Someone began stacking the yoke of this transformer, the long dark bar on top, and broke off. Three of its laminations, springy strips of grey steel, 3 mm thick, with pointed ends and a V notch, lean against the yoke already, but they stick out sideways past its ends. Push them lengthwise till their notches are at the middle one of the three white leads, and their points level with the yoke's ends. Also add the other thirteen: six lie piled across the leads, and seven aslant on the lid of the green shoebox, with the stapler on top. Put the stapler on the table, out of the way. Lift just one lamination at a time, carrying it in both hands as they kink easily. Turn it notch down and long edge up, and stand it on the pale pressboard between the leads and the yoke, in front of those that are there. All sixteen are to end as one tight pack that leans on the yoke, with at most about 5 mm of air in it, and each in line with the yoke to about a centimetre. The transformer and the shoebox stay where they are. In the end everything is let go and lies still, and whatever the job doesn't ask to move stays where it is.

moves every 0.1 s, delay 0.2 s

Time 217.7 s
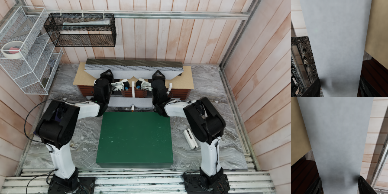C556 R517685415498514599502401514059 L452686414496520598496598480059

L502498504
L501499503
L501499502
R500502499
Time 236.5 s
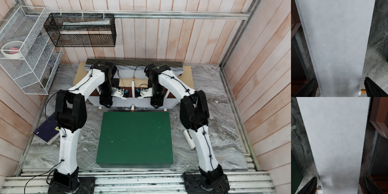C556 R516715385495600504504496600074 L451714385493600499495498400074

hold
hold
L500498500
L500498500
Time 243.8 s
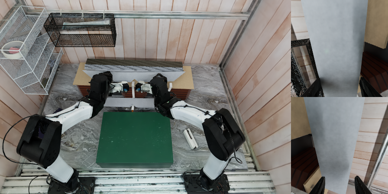C556 R518679398498535594496406535048 L453680399498541591491591459059

R496478505507500504500 L501483504507499497490
R496477505507500504500 L501483504507499497490
R497477505507500504500 L501482504507499497490
R497478505507500504500 L500482504507499497490
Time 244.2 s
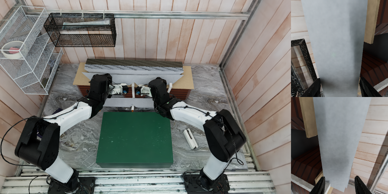C556 R517680398497536593495407536048 L453679399498541591491591459059

R497478505507500504500 L500483503506499497490
R497480505507500503500 L500485503505499497490
R498482504505501502500 L500488502504499498490
R499486503504501502500 L499491501503499498490
R500489502 L499492500
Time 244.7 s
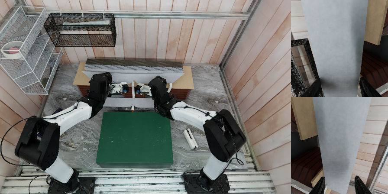C556 R517677399496532595497405532048 L453677400498538593492592462059

R501493501 L499495499
R502497501 L499496499
L499496499
L499497499
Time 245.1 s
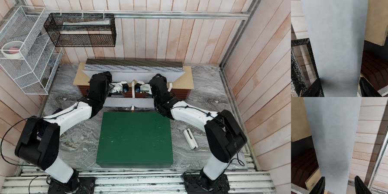C556 R517674399496530595499404530048 L453676400499536593493593464059

hold
hold
hold
hold
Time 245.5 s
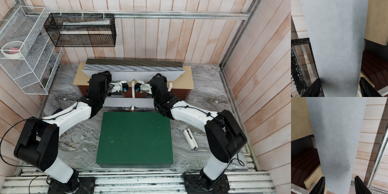C556 R517674399496529596499404529048 L453675400499536593494593464059

hold
hold
hold
hold
hold
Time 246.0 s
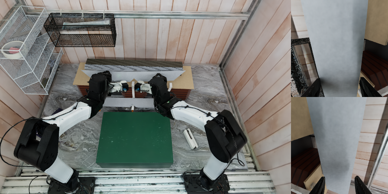C556 R517674399497529596499404529048 L453675400499536593494593464059

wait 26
R500500500
hold
hold
hold
hold
hold
R500500500500500500529
R500500500500500500529
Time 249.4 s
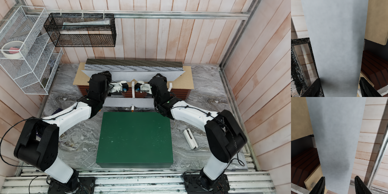C556 R517674399497530595499405530055 L453675400499536593493593464059

R500500500500500500516
hold
hold
hold
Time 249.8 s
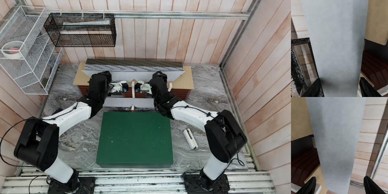C556 R517674399496530595499405530077 L453675400499536593493593464059

R501501501500499501500
R501501502
R502503504500496502500
R504505506500494503500
R505506508501493504500
R503508507501492504500
R500509505501493503500
R497508505501494502500
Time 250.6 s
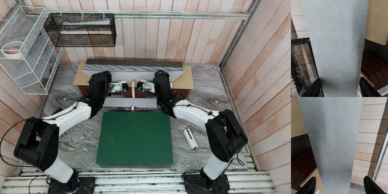C556 R519675403491530595502405530077 L453675400499536593493593464059

R497509505500496501500
R497511505500497500500
R498512505
R498509504
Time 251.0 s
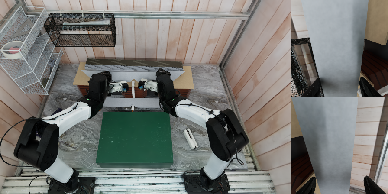C556 R519675404488529595502404529077 L453675400499536593493593464059

R499506503
R499504503
R499504502
R499504502
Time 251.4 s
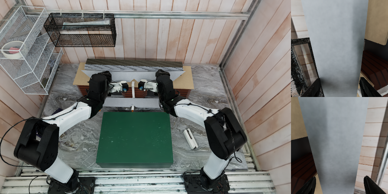C556 R518676404487529595502405530077 L453675400499536593493593464059

R499504502
R500504502
R500504501
R501503500
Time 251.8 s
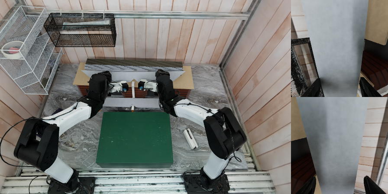C556 R518677405487529595502404529077 L453675400499536593493593464059

R500502499
R501503499
R501504498
R501504498
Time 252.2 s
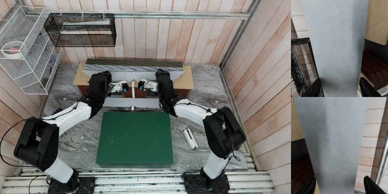C556 R518676405486528595502404528077 L453675400499536593493593464059

R501503499
hold
hold
hold
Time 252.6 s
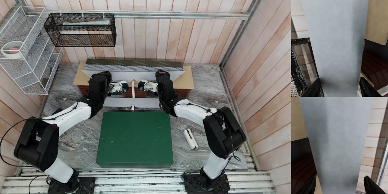C556 R518677405486528595502404529077 L453675400499536593493593464059

R500501500499500500493
R500502501499500500493
R500502501499500499491
R500502501499500499495
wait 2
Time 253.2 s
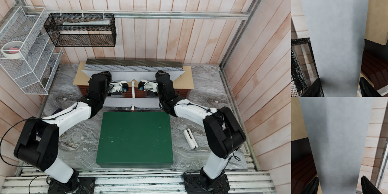C556 R518677405486529595502404529066 L453675400499536593493593464059

hold
hold
R500500500500500500484
R499499501500500500484
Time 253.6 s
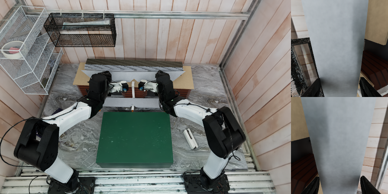C556 R518678405487529595501405530066 L453675400499536593493593464059

R500498501500500500491
R499498501501500500492
R499498501501500500492
R500498501
R500498501
R500498500
R500498501
R499498500
R500498501
hold
hold
R499498500
R499498500
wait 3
R499499501502501501490 L500500503502500499490
R499499502503502501490 L499500505503501499490
R499499504507504501490 L499501512507501499490
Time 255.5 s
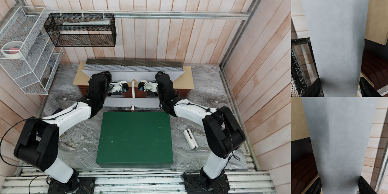C556 R518678405486529595501404529059 L453675400498536593493593464059

R499500505510506500490 L500503517511503498490
R499501506512507500490 L500506522512503497490
R499503506512507500490 L500506523513503497490
R501505507510507500490 L502507522510502498490
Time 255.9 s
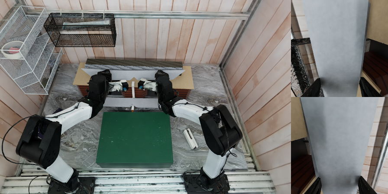C556 R518677408490521597501402521059 L452675404499528596493596472059

R503507508507506500490 L504509520508501497490
R502510507504504500490 L504512516505500498490
R501510506503503500490 L503513514504499498490
R501509506502502500490 L503511513503499498490
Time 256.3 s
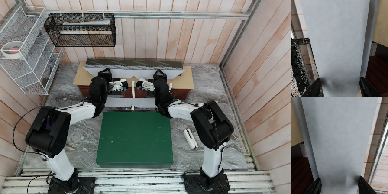C556 R518681411496514599500401514059 L452681410499521598494598479059

R501508506502502500490 L502510512503498498490
R501506506 L502508511503498498490
R501505505501502500490 L502506510502498498490
R500503503 L502503509
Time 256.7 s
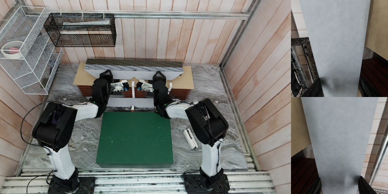C556 R518684413497513599499401513059 L452685412497520598495598480059

R500501502 L502501508
L502500506
R502501501 L502500505
R501502500 L502501505
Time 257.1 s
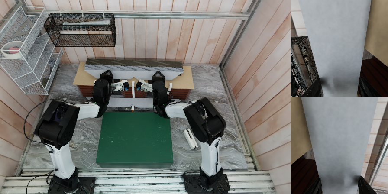C556 R518685414498513599498401513059 L452685413496519598495598481059

R501502500 L502501505
R501502500 L501501504
L501500503
hold
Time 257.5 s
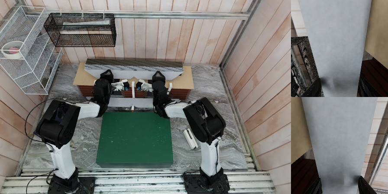C556 R518685414498512599498401512059 L452686414496519598496598481059

hold
hold
hold
R500501500500500501509 L500499500501500499508
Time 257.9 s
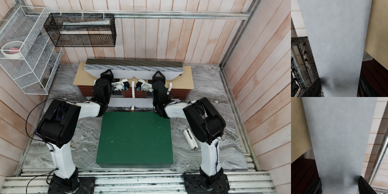C556 R518685414498512599498401512059 L452686414496519598496598481059

hold
hold
hold
hold
hold
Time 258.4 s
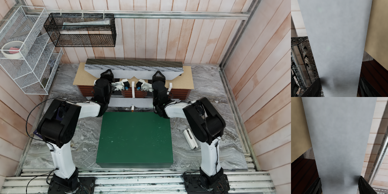C556 R518685414498512599498401512059 L452686414496518598496598481059

hold
hold
hold
hold
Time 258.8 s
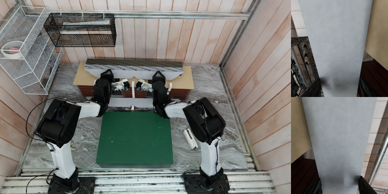C556 R518685414498512599499401512059 L452686414496518598496598481059

L500500499500500500509
hold
hold
L500502499
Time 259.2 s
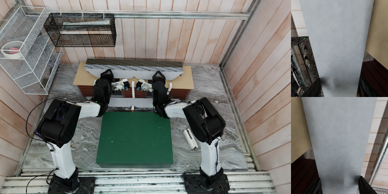C556 R518685414499512599500401512059 L452685414496518598498598482059

L499503499
R500500500500499498514 L499504499
L500504499
R500500499500499498494 L500504499
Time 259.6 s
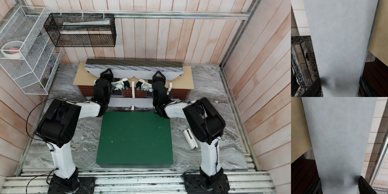C556 R518685414499512599501401512064 L452685414496517598499599483059

R500500499500499498486 L500504499
R500500499500500498492 L499504499
L499504499
L499504499
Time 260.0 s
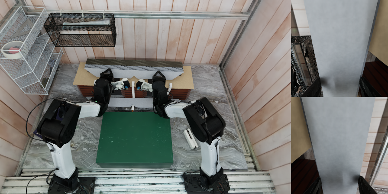C556 R518685414498512599501401512059 L452685414496517598498599483059

L500504499
R500501500499500498531 L500504499498500502531
R500501500499500498531 L500504499498500502531
R500501500499500499517 L499503499498500501518
L499503499
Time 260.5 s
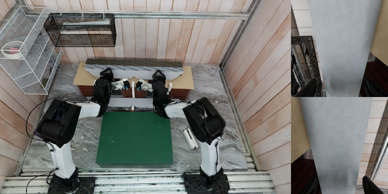C556 R518685414498512599499401512089 L452685414496517598497598483089

L499502499
hold
R500501497 L500500497
R500500495 L500499495
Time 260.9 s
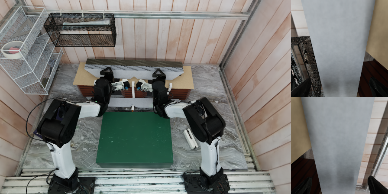C556 R518685414498512599498401512090 L452686414496519598496598481089

R500499490 L500498490
R501499485 L499494486
R500494482499500502500 L499488485501500499500
R498485482499500503500 L501483486500500499500
